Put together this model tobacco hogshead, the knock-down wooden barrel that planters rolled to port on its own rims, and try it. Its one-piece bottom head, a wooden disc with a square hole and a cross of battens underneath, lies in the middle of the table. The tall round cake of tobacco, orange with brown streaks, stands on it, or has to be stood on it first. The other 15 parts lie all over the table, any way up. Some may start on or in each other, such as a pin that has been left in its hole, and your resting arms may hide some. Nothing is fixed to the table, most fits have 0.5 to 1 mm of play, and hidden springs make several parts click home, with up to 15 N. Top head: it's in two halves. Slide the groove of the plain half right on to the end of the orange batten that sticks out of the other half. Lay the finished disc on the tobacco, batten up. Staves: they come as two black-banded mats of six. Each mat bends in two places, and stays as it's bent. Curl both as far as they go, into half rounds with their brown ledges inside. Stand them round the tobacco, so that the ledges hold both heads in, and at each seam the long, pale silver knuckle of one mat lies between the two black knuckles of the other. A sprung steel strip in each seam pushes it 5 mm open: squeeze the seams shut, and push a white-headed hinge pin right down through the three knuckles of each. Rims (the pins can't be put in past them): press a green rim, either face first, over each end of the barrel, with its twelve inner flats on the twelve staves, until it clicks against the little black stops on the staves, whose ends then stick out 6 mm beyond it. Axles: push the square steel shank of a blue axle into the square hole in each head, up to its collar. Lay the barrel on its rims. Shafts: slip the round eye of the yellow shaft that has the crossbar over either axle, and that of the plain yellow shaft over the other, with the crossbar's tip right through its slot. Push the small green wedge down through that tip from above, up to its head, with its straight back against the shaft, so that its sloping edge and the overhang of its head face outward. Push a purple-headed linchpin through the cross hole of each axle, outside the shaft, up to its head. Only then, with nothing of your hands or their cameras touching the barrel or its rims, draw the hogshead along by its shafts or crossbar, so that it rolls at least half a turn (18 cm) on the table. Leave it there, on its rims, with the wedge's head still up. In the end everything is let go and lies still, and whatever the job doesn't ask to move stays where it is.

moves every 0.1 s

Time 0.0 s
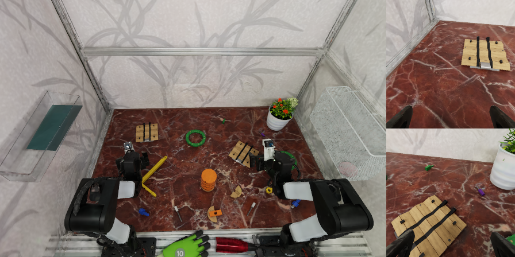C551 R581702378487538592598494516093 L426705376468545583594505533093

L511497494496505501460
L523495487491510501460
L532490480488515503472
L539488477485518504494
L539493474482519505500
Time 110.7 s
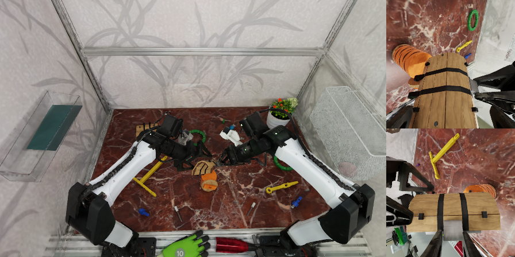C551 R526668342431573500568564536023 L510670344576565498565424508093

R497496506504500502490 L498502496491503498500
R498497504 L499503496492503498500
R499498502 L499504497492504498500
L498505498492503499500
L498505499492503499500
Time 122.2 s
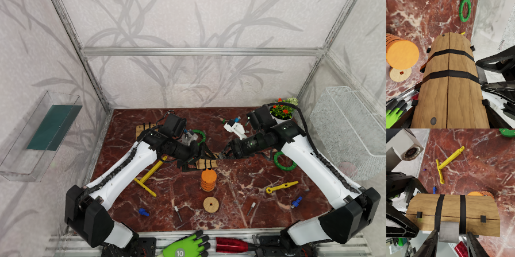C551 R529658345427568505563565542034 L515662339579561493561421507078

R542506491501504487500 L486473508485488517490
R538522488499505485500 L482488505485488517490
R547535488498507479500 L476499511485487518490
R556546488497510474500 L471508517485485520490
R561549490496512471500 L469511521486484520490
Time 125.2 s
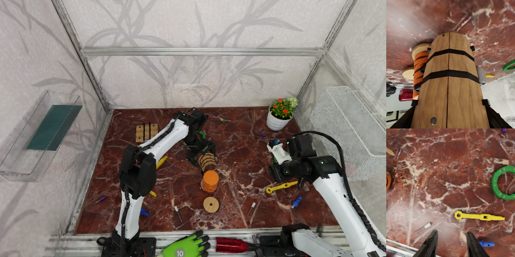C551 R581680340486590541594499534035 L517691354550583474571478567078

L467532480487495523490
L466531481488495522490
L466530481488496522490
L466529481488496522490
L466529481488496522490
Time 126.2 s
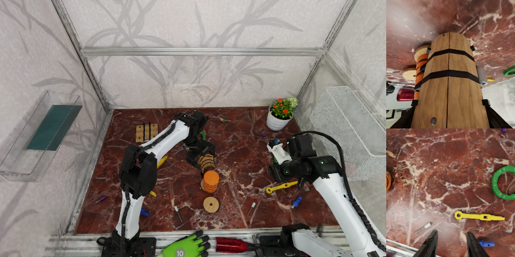C551 R581680340486590541594499534035 L516693354549583474569482571078

L476520479493504517490
L481519477494508516490
L484520473494508516490
L488520470494507516490
L486520472493505516490
L488520470492504515490
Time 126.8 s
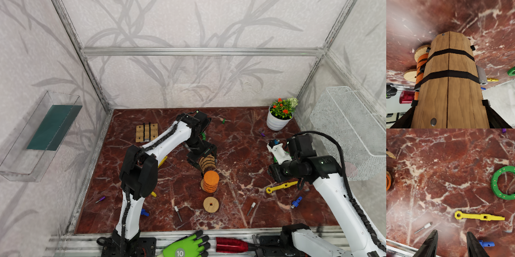C551 R581680340486590541594499534035 L517693352546585475572481567078

L489520469491503514490
L489520470490502514490
L490521469490502513490
L491520468489502513490
L490520469489502513490
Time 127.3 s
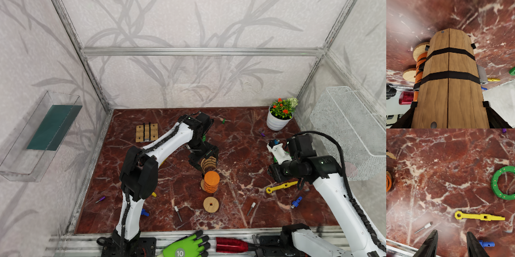C551 R581680340485590541594499534035 L519693351545586476573481566078

L490520469489502513490
L491520468489501513490
L490520469489501513490
L489520470489501513490
L488520471488501512490
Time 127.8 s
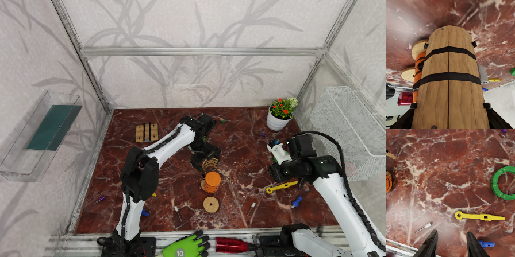C551 R581680340485590541594500534035 L520693350544587476573481566078

L487520471488501512490
L487520471488502512490
L487520471488502512490
L487520471488502512490
L487520471488502512490
L487520471488502512490
L484519474487502510490
L480519477485501508490
L478518479484501506490
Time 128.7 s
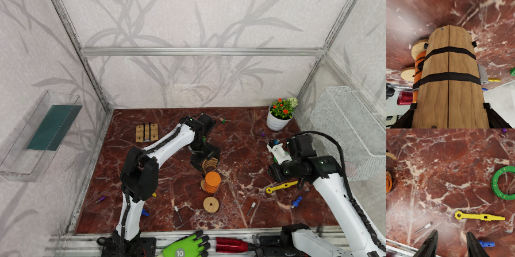C551 R581680340485590541594500534035 L520693350546586476572481567078

L477518480483502505490
L477517480483503505490
L476517480483503505490
L480517477483503506490
L483517474485503508490
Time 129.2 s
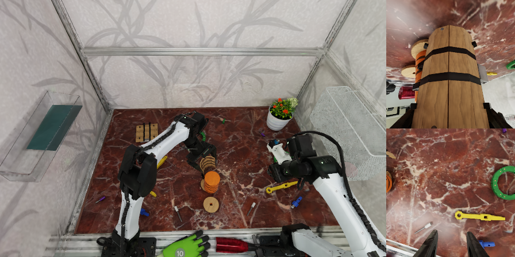C551 R581680340485590541594500534035 L518693351552580471571479568078

L487517471486503509490
L490518468486503510490
L489518469486503510490
L491518467487503510490
L493518465487503510490
L494518465487503510490
L496518463486503510490
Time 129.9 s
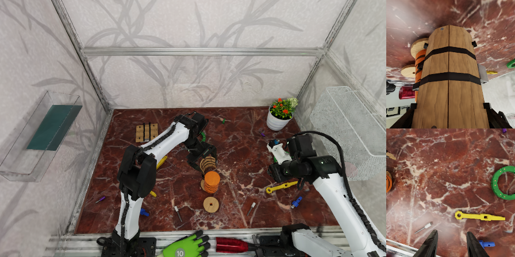C551 R581680340485590541594500534035 L518693350553580471571478567078

L497518463486503511490
L495518464486502511490
L493518466486502511490
L491517469487502511490
L489517471487501511490
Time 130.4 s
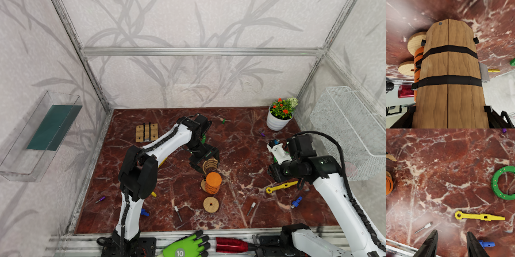C551 R581680340485590541594500534035 L521693348553579469572478566078

L487517473487501511490
L486517473487501511490
L486517473488501511490
L486517473488501512490
L486517474488501512490
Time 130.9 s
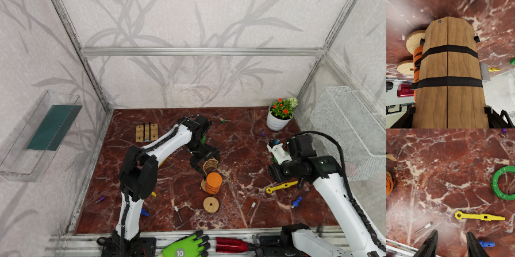C551 R581680340485590541594500534035 L521693348553578468571478567078

L485517474488501512490
L485517474488501512490
L483516477487501512490
L480516480485501512490
L478515482484502512490
L476515483483502512490
L478515479484502512490
L481515476486503513490
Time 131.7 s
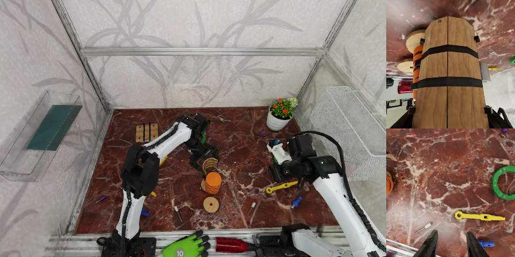C551 R581680340485590541594500534035 L521693349555576465571480567078

L484515473487503514490
L486515471487502514490
L488515469487502514490
L489515468487502514490
L488515469488502514490
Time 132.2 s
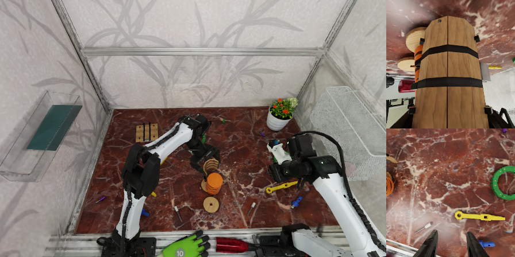C551 R581680340485590541594500534035 L522693347554576463572481567078

L486515472488501513490
L485515475489501513490
L485515475489501513490
L485515475489501513490
L484515475489501513490
L484515475489501513490
L484515475489501513490
R487503495505498502540 L484515475489501513490
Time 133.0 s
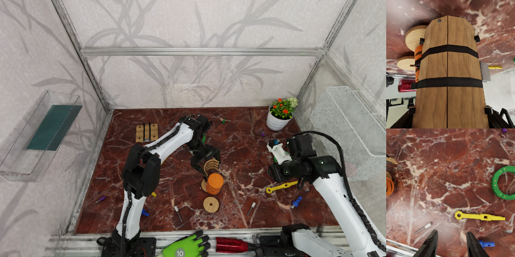C551 R580681340485590541594500534043 L522693347554576463572481567078

R473507491509495505540 L484515475489501513490
R462509488513493508536 L484515475489502513490
R460506492517494509515 L484515475489502513490
R465503498517497509508 L484515475489502513490
R465502501517499510500 L484515475489502513490
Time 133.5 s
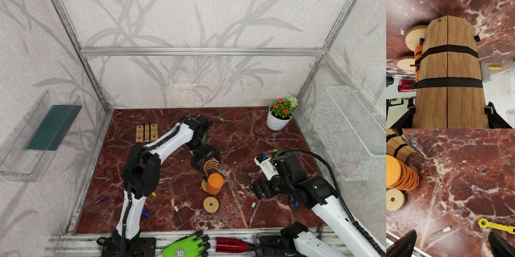C551 R565687331471583547588504548088 L522693347554576463572481567078

R464501503518500511500 L484515475489502513490
R465500504518500510500 L484515475489501513490
R464499504519501511500 L484515475489501513490
R463496504520501513500 L484515475489502513490
R465494505520502513500 L484515475489502513490
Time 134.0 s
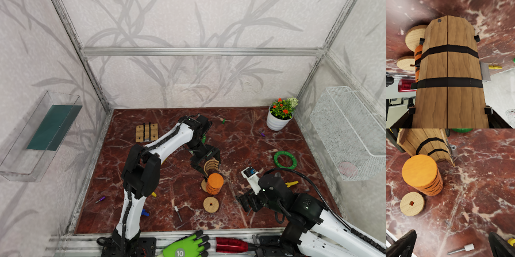C551 R551693325457572554581504559088 L522693347554576463572481567078

R465492509520503514500 L484515475489502513490
R466490513519504515500 L484515475489502513490
R468489513518503515500 L484515475489502513490
R472487513516503514500 L484515475489502513490
R479482513513504513500 L484515475489501513490
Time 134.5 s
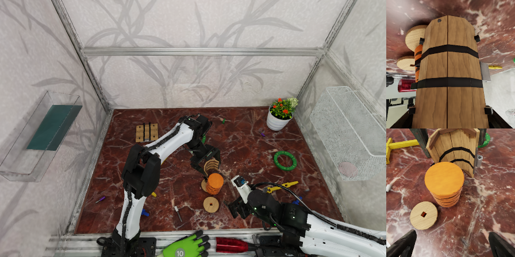C551 R540697324449560561578502563088 L522693347554576463572481567078

R483482515512504512500 L484515475489502513490
R485485516510504510500 L484515475489502513490
R487489515509503508500 L484515475489502513490
R488490514509502507500 L484515475489502513490
R489488513509502508500 L484515475489502513490
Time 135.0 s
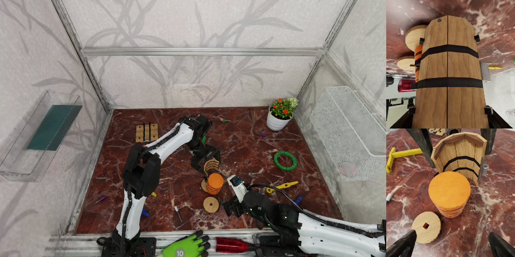C551 R536698326447555564578503562088 L522693347554576463572481567078

R489489513509502507500 L484515475489501513490
R488487513509502507500 L484515475489501513490
R490487512509502506500 L484515475489501513490
R494486510508502506500 L484515475489502513490
R497485509507502505500 L484515475489502513490
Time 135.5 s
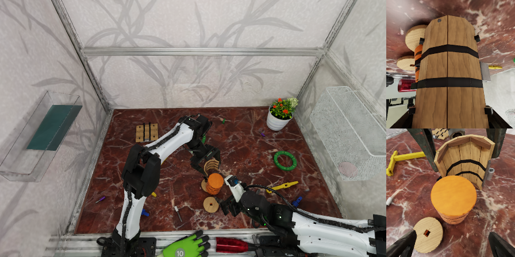C551 R533699328445552565578503563088 L522693347554576463572481567078

R498485508507502505500 L484515475489502513490
R498487508506502504500 L484515475489502513490
R499487508506502504500 L484515475489502513490
R499489507505502503500 L484515475489502513490
R500492505504502502500 L484515475489502513490
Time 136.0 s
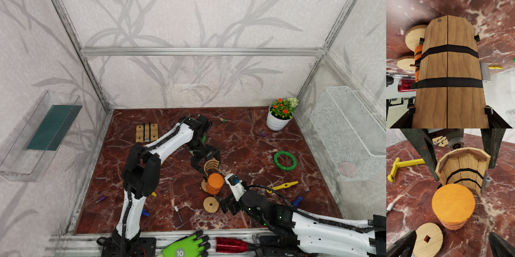C551 R532696329444548568578503563088 L522693347554576463572481567078

R500496503 L484515475489502513490
R501498501 L484515475489502513490
L484515475489502513490
L484515475489502513490
L484515475489502513490
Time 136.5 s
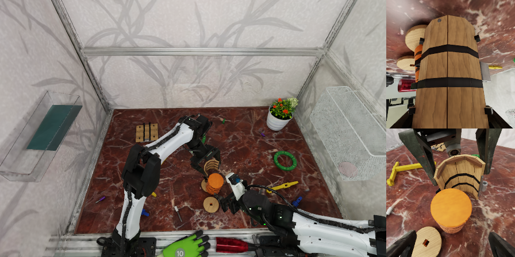C551 R532695330444546569579502562088 L522693347554576463572481567078

R500502499 L484515475489502513490
R500502499 L484515475489502513490
R500502499 L484515475489502513490
R500502499 L484515475489502513490
R500502499 L484515475489502513490
R500502499 L484515475489502513490
R500502499 L484515475489502513490
R500502499 L484515475489502513490
R500502499 L484515475489502513490
L484515475489502513490
L484515476489501513490
L484515475489501513490
L484515475489501513490
L484515475489502513490
L484515475489502513490
L484515475489502513490
R494503507499500499500 L484515475489502513490
R489506514498500497500 L484515476489502513490
R483505518498499498500 L484515476489502513490
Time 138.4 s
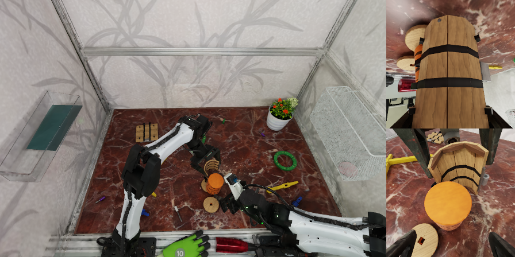C551 R533701331449552568580499561088 L522693347554576463572481567078

R478496520500498500500 L484515475489502513490
R475485518502497505500 L484515475489502513490
R478478515504497507500 L484515475489502513490
R481482513504498507500 L484515476489502513490
R483485511504498506500 L484515475489502513490
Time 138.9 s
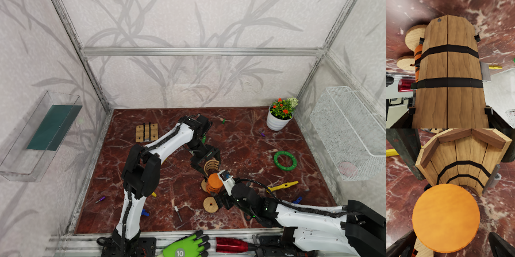C551 R529704335450556566579498561088 L522693347554576463572481567078

R483487512503498506500 L484515475489502513490
R483486512503498506500 L484515475489502513490
R483484513504498507500 L484515476489502513490
R483484512504498506500 L484515476489502513490
R484484511504498506500 L484514475489502513490
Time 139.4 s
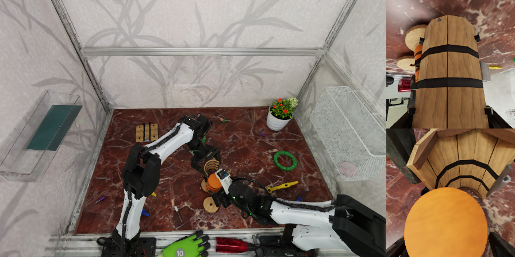C551 R527706338450557566579498561088 L522693347554576463572481567078

R485483510504498506500 L484515476489502513490
R487482508504499506500 L484515476489502513490
R488483507504499506500 L484515476489502513490
R489483507503499506500 L484515476489502513490
R489483507503499505460 L484515476489502513490
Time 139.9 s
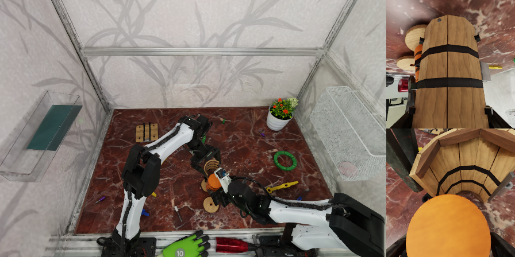C551 R526705339449555566579499561079 L522693347554576463572481567078

R491486506503499505460 L484515476489502513490
R494491503502499503460 L484515476489502513490
R496493502502499503460 L484515476489502513490
R496493502502499503460 L484515476489501513490
R496493502501500503460 L484515476489501513490
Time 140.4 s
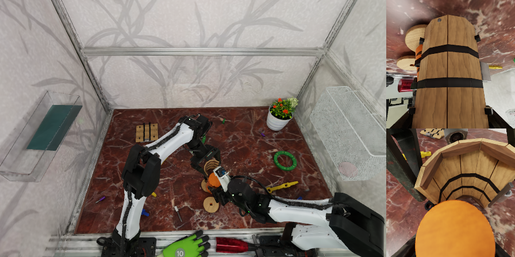C551 R525704339448554566578499562067 L522693347554576463572481567078

R496493502501500503490 L484515476489502513490
R496493502501500503490 L484515476489502513490
R496493502501500503490 L484514476489502513490
R497493502 L484515476489501513490
R497493502 L484515476489501513490
R497493502 L484515476489502513490
R497493502 L484515476489501513490
R497494502 L484515476489501513490
R497494502 L485512480491501511490
R497494502 L487509485492500509490
R497494502 L490507488494500507490
R497494502 L492504492496500505490
R497494502 L495501496497500503490
R497494502 L498499499499500501490
R497495501 L497497502
R498496500 L496495504500500500490
R498497500 L494494506
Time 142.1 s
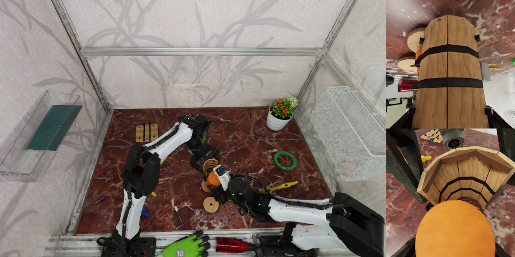C551 R524702340447551568579500562067 L521693348554576463571482568078

L492492507
R501504498 L485493513
R503507496 L478494517
R505511495498500496490 L471496519498503501490
R508515495497500494490 L465497518496502503490
